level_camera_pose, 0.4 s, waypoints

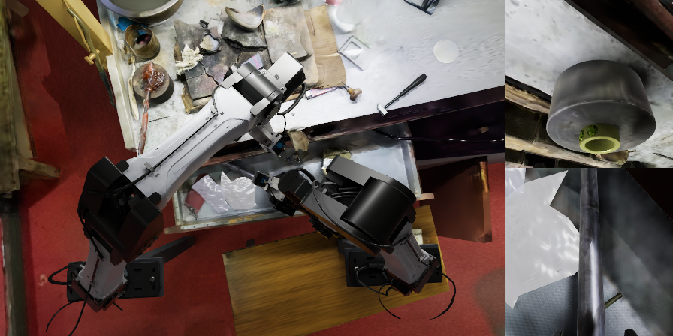R 59 882 61, -49 82 30, 43 -7 90, 38. L -42 684 204, -26 94 23, -65 0 -76, 52. Camera 753, 0 99 12, 100 0 0
R515720265451582530543493590038 L490671301474594523435500424052

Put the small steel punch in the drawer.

R523708267452582531545493589038 L489664300473594522435499424053
